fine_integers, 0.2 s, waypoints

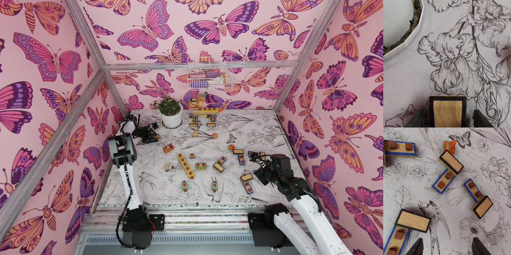R 214 -267 148, 64 11 -76, 55 -75 36, 49. L 498 308 21, 21 -67 -71, -96 -28 -2, 49. Camera -121 59 908, 62 1 -79, -1 -100 -2
21384,-26732,14791,26264,10329,10226,4888,49797,30806,2063,20424,-15435,8484,4850

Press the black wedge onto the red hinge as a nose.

21387,-26731,14799,26263,10328,10228,4974,49865,30503,1964,20503,-15314,8512,4974
